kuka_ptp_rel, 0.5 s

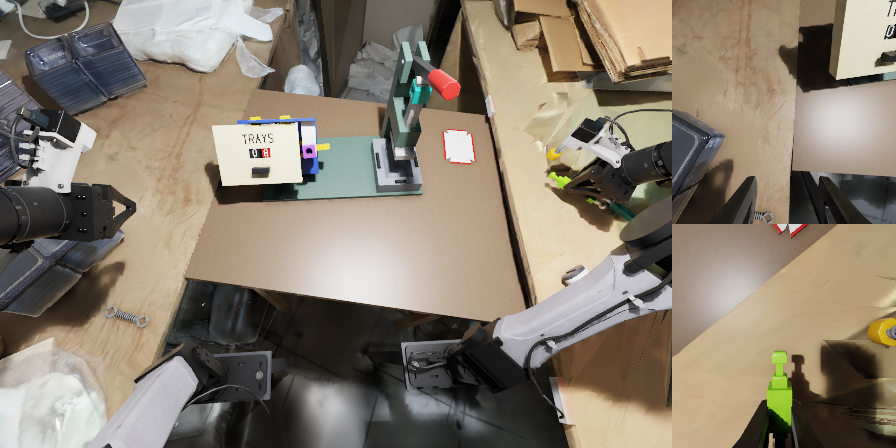R joints -49 121 109 -78 -21 -93, 315 -496 111, 27 26 -93, 69 -72 0, 15. L joints 32 65 71 -69 21 35, 242 319 227, 53 -7 -85, -13 -99 0, 45. Camera 32 10 599, 41 -4 -91, -6 -100 1

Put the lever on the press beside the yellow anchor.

R: PTP_REL {A1 4.32, A2 -9.38, A3 -11.02, A4 9.06, A5 1.21, A6 -1.91}
R: GRIP(0.0)
L: GRIP(45.0)
